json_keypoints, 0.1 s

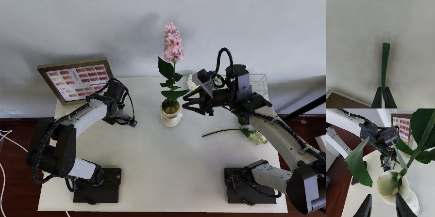R 246 -52 234, -1 96 -27, 89 -12 -45, 35. L 275 262 14, 18 18 -97, -88 47 -7, 5. Camera -4 -2 910, 32 4 -95, 0 -100 -4
{"right": {"points": [247.0, -167.4, 266.4, 221.1, -48.7, 246.4, 270.0, -55.1, 221.5]}, "left": {"points": [253.6, 240.1, 130.4, 264.1, 268.0, 13.5, 286.3, 256.0, 15.4]}}

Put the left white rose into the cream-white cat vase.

{"right": {"points": [246.8, -167.5, 266.5, 220.5, -48.7, 246.8, 270.2, -55.1, 221.6]}, "left": {"points": [242.2, 238.1, 127.7, 237.2, 269.3, 9.9, 276.1, 248.8, 11.0]}}
